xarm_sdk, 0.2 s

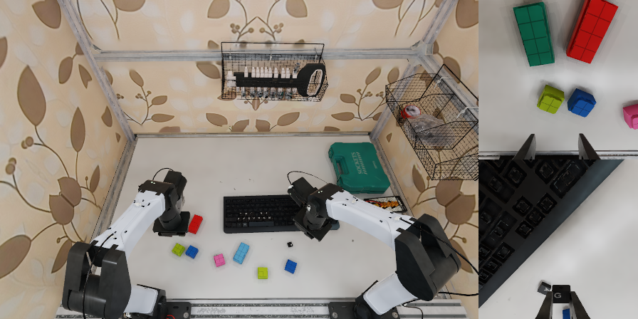R 235 -168 73, 7 -4 -100, -71 -71 -2, 14. L 217 262 103, -2 0 -100, 0 -100 0, 36. Camera -123 52 905, 63 1 -78, 0 -100 -1
right.set_servo_cartesian([234.6, -168.2, 73.2, -178.8, -4.7, -45.2])
right.set_gripper_position(128)
left.set_servo_cartesian([217.3, 262.3, 102.9, -179.9, 1.2, -0.2])
left.set_gripper_position(326)

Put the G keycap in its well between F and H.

right.set_servo_cartesian([256.4, -134.0, 70.4, -179.9, -7.2, -36.1])
right.set_gripper_position(0)
left.set_gripper_position(321)
